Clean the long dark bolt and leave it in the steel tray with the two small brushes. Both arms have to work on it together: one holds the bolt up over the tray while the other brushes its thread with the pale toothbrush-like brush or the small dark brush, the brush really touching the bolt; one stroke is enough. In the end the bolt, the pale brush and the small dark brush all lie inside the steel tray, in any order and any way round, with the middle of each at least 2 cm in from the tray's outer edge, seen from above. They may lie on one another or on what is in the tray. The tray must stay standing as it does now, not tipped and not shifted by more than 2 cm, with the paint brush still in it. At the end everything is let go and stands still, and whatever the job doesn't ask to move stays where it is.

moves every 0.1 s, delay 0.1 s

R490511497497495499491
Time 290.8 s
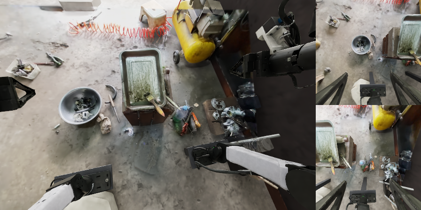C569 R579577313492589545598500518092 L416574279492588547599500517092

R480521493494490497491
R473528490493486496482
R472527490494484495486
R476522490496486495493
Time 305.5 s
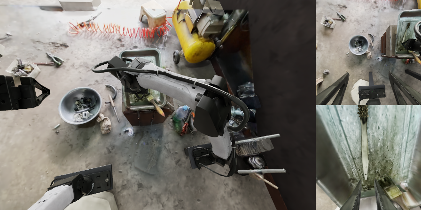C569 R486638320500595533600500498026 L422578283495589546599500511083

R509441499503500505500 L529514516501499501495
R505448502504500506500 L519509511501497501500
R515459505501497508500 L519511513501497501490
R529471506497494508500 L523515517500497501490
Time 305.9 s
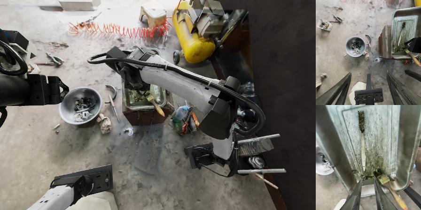C569 R488626319499594533600501498026 L432582288495588547600501508073

R543478505494491508500 L529520519499499501495
R535484504495492506500 L519516514
R533491500494490506500 L519515514500497501489
R534498499493488506500 L522514517501498501489
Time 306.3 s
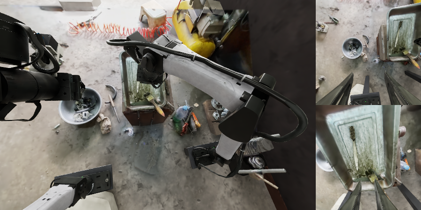C569 R499620323492595530600508501026 L440587294496589546600502505063

R541500498492487506500 L529518520500499501495
R534496500494490506500 L520516514
R532495498495489507500 L521516514500498501489
R534496498494488508500 L524515517501498501489
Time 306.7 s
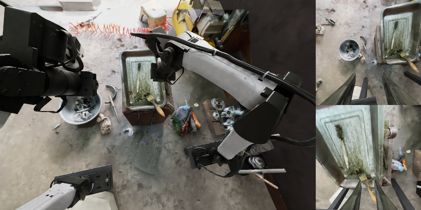C569 R511620325486597522599512507026 L449592299496589546600503503052

R540498498493487508500 L529519520501500501495
R532497499495489507500 L521516515
R529501495495488507500 L521515515500499502495
R531505493493487508500 L525515517501499502495
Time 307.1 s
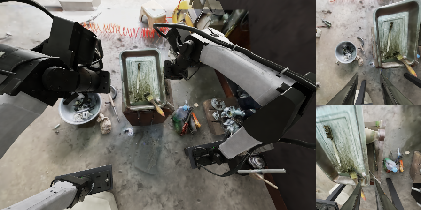C569 R522621328481597516598518512026 L457597304497589546600504500045

R536507494492486508500 L532518522501500502500
R528504495495489507500 L523510518
R509512492497491506496 L522507519503499500500
R497522488498493505500 L525504524506499499500
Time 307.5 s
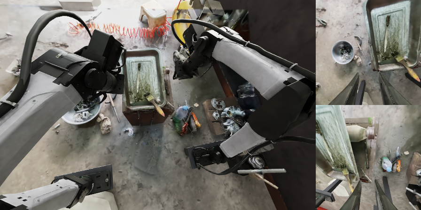C569 R533623330475596508595523519025 L466607308495591542600507497040

R493529488498495504500 L532508526505500499500
R495522488498496503500 L524507519503500500500
R496513488497497502500 L523509519504499499493
R498507490498497502500 L523508521506498499493
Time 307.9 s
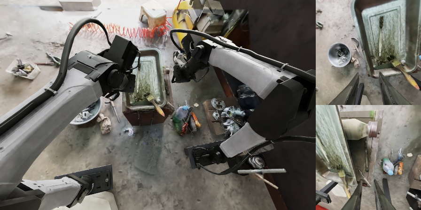C569 R532629329473596507594525522023 L474613313496591542600508494039

R498506491498498502500 L525511521505497499500
R498505491498498502500 L523512518503497499500
R498505491498498502500 L515503515504497499500
R498502493498498502500 L513499515505497498500
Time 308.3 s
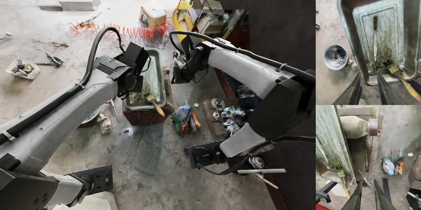C569 R532631328473596506594526522023 L480620317495590542600508494034

R499499496 L512497515505498498500
R499498499 L513500514505498499500
R500498499 L512501512504498499500
R501498500 L512500512504498499500
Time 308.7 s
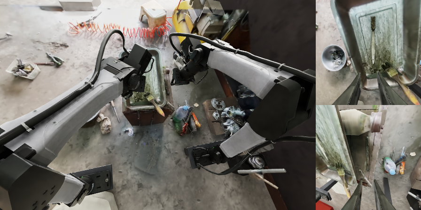C569 R531631326471596504593527523023 L482622319495590543600508495034

R501498500 L511499512504498499500
R501498500 L511498513504498499500
R501497501 L511498512504498499500
R501498501 L510496512505498498500
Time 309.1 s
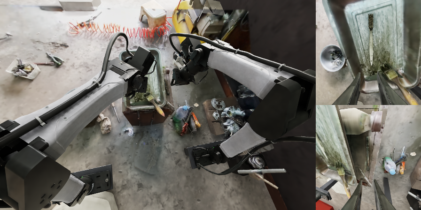C569 R531631326471596504593528523023 L484625319495590543600508495034

L508494511505498498500
L507493509504498499500
L506493508504498499500
L506493508504499499500
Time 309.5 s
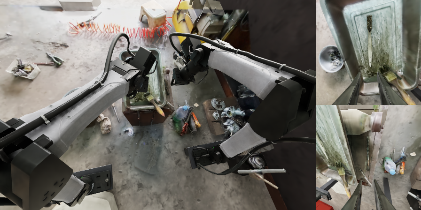C569 R531631326471596504593528523023 L485625320495590544600508495034

L505493508504499499500
L504494507503499499500
L503496505
L502498503
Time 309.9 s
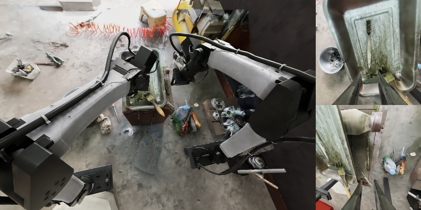C569 R531631326471596504593528523023 L486624322495589546600507496034

hold
hold
hold
R496513499501499500500 L499512507
R493526498 L498524513
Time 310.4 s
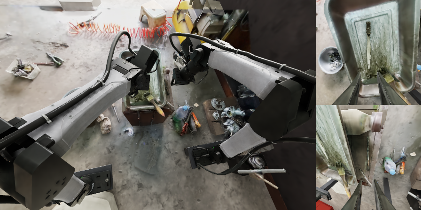C569 R531631327470595505593528524023 L486624323496588547600507497034

R492536494499498499500 L495534513
R492538491497498498500 L493537507496500502500
R493535492496499498500 L489532503496500502500
R496535492494500497500 L488529499496500502500
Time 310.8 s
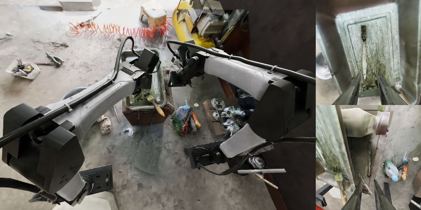C569 R529636327468594509592529527023 L489630328497587550600505497034

R498534491494500497500 L488529496495500502500
R498532492494501497500 L489530493495501503500
R499528492494501497500 L488527492494501503500
R499527493494501497500 L488524490494501503500
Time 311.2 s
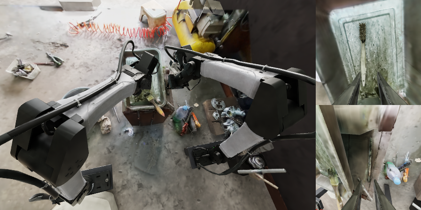C569 R527642326468594508592529528023 L489635330497586550600505498034

R499527493495501497500 L488521490495501502500
R499528492495501497500 L488521489495501502500
R499528491494501497500 L488521488495501502500
R500528492494502497500 L489519489495501502500
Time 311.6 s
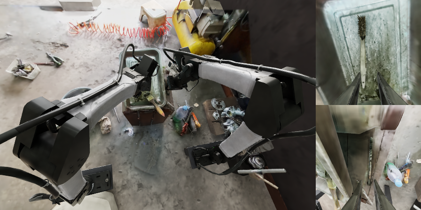C569 R526644326468594508592529528023 L488638329497587550600505498034

R501525493495502497500 L489516489495501502500
R501522492495501497500 L490514490496501502500
R501520492495501497500 L490514491496501502500
R501519493495501497500 L490513491496501502500
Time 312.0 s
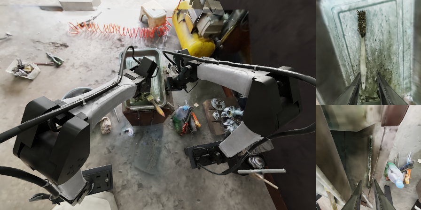C569 R526646326468594508592529528023 L488640329497587550600505498034

R501519494495501497500 L490512491495501502500
R501519494495501497500 L490512491495501502500
R502515495496501497500 L491512491496501502500
R502509497498501498500 L491511491496500502500
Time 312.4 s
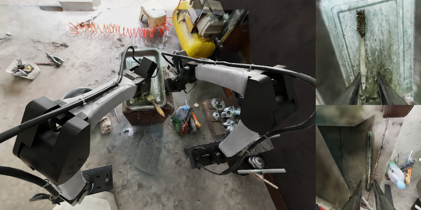C569 R526649325469595506592528527023 L488640329497586550600505497034

R501509497 L492511492495500501500
R501509496 L494509494496499501500
R501509496 L498504497
R501509496 L498504497
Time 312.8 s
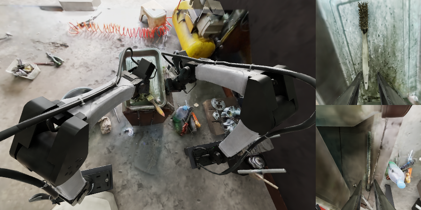C569 R526649325469595506592529526023 L487641328497587548600506497034

R501509496 L498504497
R501509496 L498504498
R501509496 L498504498
R501508496 L498504498
R501509496 L498504498
R501509496 L498504498
R501509496 L498504498
R501509496 L498503499
R501509496 L498503499
R501509496 L498503499
R501509496 L498503499
R501508496498500499495 L499503499
R501509496498500499495 L499503499
R501508496 L498503499
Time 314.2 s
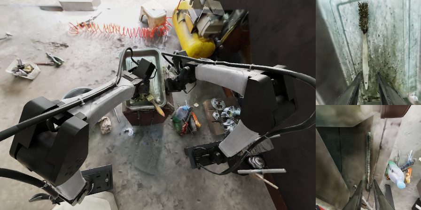C569 R526649325469595506592528526019 L487641328497587548600506497034

R501508496497500499500 L499503499
R501508496497500499500 L499503499
R501508496 L498503499
R501508496498500499495 L498503499
R501508496498500499495 L499503499
R500507495497499499500 L499503499
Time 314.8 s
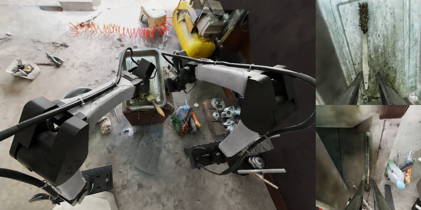C569 R527649325470595507593528526015 L487641328497587548600506497034

R500507495497499499500 L498503499
R500507495 L498503499
R500507496 L499503499
R500507495497499499500 L498503499
R500507495 L499503499
R500507496 L499503499
R500507496 L499503499
R500507495 L498503499
R500507495497499499486 L498503499499500501466
R500507495497499499487 L499503499499500501466
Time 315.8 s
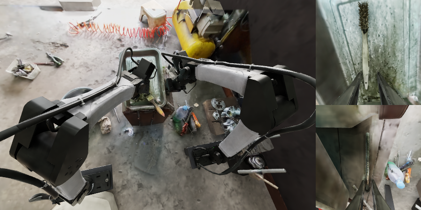C569 R527649326470595507593527526010 L486641327496588548600506497023

R500503496 L500503501500500500488
R501503496 L500503501500500500488
R500503496 L500503501500500500488
R500503497 L500503500
R500503497 L500503500
R500503497 L500503500
R500503497 L500503500
R500503497 L500503500
R500503497 L499503500
R500503497 L500503500
R500503497 L500503499
R500503497 L500503500
R500503497 L499503500
R500503497 L500503500
R500503497 L500503499
R500503497 L500503500
R507496494 L499498501
R514489492 L499493503
R516469492 L500480504
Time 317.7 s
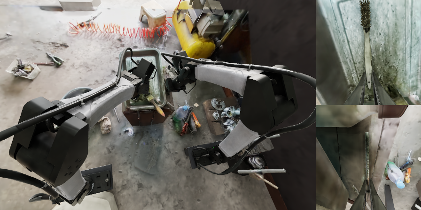C569 R527649325470595506593527526006 L486642327496588547600506497013

R516449492 L500467504
R511436503503500502496 L502463502500503497490
R502426519510500505496 L506458502502507493490
R498420525514500507496 L509455500502509491490
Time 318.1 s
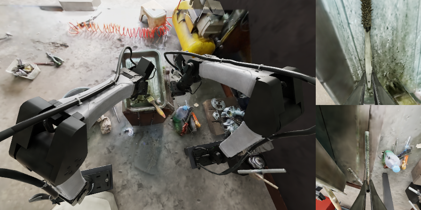C569 R533644317477597493594524523005 L483641323492592539599510496013

R498432522514500507496 L510454501504509491490
R494435518512497508496 L513452495503513488490
R489434514510494508496 L514451487501516486490
R488440514511494508496 L514451488502515486490
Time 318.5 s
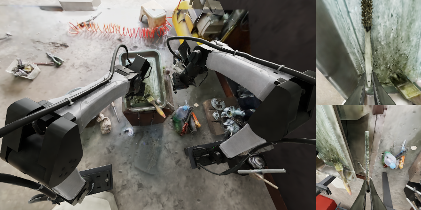C569 R532630319475597495594525524006 L481641318497595530599507489013

R481452513512489512496 L515450486502518485490
R477463507510483514496 L514450482501520484490
R468468503509477516496 L513449475499523482490
R462473502509474517496 L514448475499524481490
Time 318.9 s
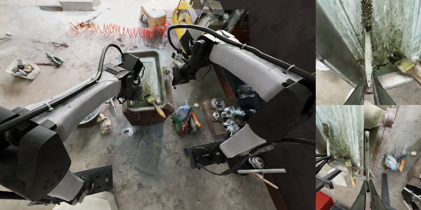C569 R528623321469595496589530534006 L480638309508598517597496477013

R459479501508473517496 L515450479501522482490
R460481502508474516496 L516453485503520483490
R469478505508480514496 L516457493506515486490
R472476506508483514496 L515460502510511488490
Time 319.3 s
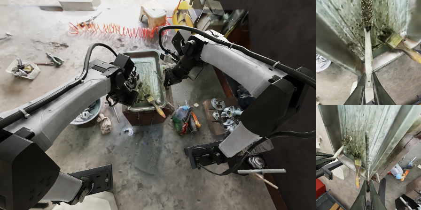C569 R518624319461591488575539553006 L480634299521598501591481463013

R474475506508485514496 L514461507512507490490
R474476505508485513496 L513462509512505491490
R477477505507486512496 L512463509512504492490
R482476506507490511496 L511463509512504493490
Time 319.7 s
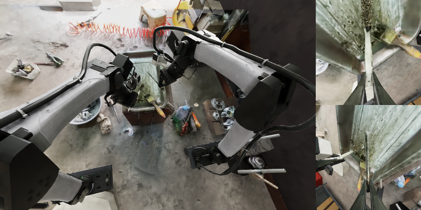C569 R511625319456588483564544563006 L481633297524597498588477459013

R485476505507492510496 L510463510512503493490
R485476505506492509496 L510466509511503494490
R484477505506491509496 L508473509509502495490
R484478505506491510496 L507482508507501497490
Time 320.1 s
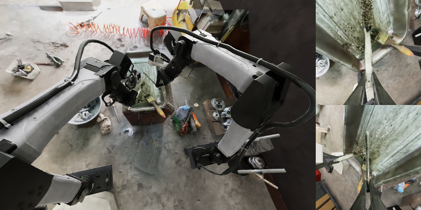C569 R508625319454587481557546568006 L482628298528596503587476456013

R485477505506492510496 L505489507504501498490
R487476505506494509496 L503494504
R490475505506495508496 L502497503
R491476503505496507496 L502498502
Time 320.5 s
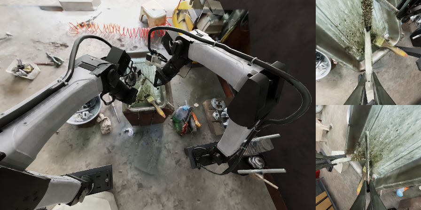C569 R506625319453586479553546571006 L482625299530595507586476455013

R491476503504496507496 L502498502
R491477503504496507496 L501498502
R491477504505496507496 L501499501
R491480501504497507496
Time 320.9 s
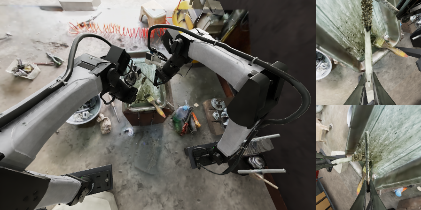C569 R506624320452586481552545573006 L482624300530595508586477455013

R493484499502498506496 L501502499
R495487497501498505496 L501502499
R495487498501498505496 L501502499
R495488498501499504496 L501502499
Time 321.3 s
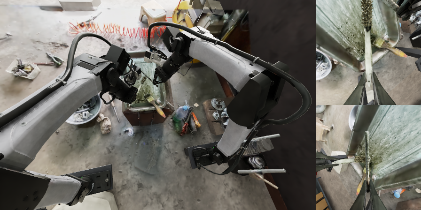C569 R504622321450584481549546574006 L483624300530595508586476455013

R499492500 L500502499
R505497503502502498496 L499503499
R508498505502503497496 L498503499
R508499505502503497496 L498503499
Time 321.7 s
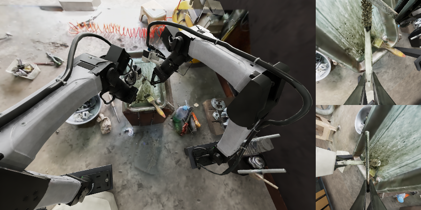C569 R502619319446581478544550575006 L483624300532595508585475454013

R507501505502503497496 L498503499
R505503504501502497496 L498503499
R504504503500502497496 L498503499
R503504502 L498503499
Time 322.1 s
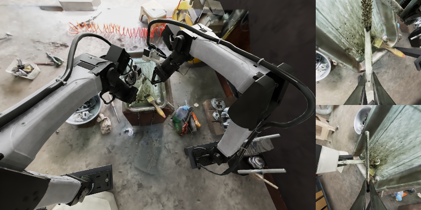C569 R502618319447583480545547576006 L483624300531595508585475454013

R502503502 L498503499
R502503501 L499502499
R501502501 L499502499
R500502500 L500502499
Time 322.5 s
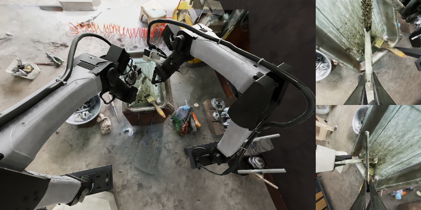C569 R503619320448583481547546575006 L483624300531595508586476454013

R500502500 L500502499
R500502500 L500502499
R499502500 L500502499
R499502500 L500502499
R499502500 L500502499
R499502500 L500502499
L500502499
L500502499
L504496499
L507490500
L507485503
L506480509
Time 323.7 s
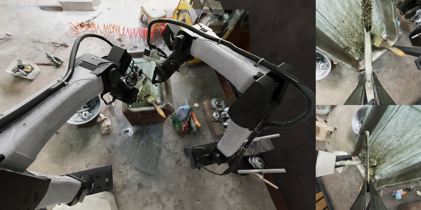C569 R503619320448583481547546575006 L484623299530595506585476454013

R500502500 L497482515
R500502500 L490486517
R500503499 L486487520
R500503499 L482486523503499499490
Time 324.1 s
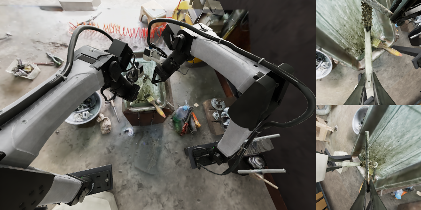C569 R503618320448583481547546575006 L484620301529595505586476454013

R500503499 L488488517503499498490
R500503499 L496490509503500498490
R500502499 L506492500
R501502499 L512493495
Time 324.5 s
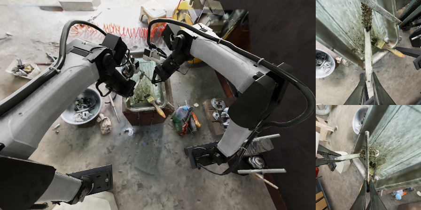C569 R503619320448583481547547575006 L480619304529596506586477455013

R501502499 L515495491
R501502499 L519496487
L513503488
L505510494502498498490
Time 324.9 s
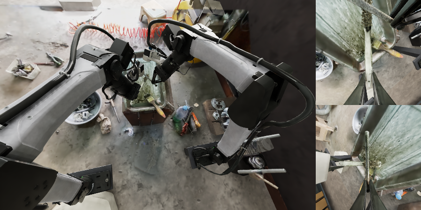C569 R503619320448583481547547575006 L485621302529595506585477453013

R501502503501506499496 L498509500503492499490
R501504507502512498496 L495504505505488500490
R502505510502519497496 L494498511508483500490
R504499511502524496496 L493496514510479500490
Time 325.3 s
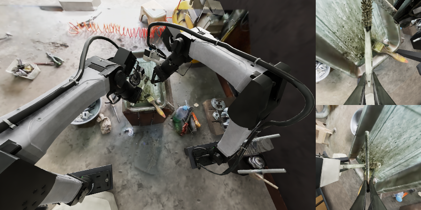C569 R503622322447584485552546572006 L486627303529595511588478457013

R505493512503527496496 L491497515510476500490
R505490512504528495496 L489497515510475501490
R504492511504529495496 L488498515510474501490
R504493511504529495496 L488499516510474501490
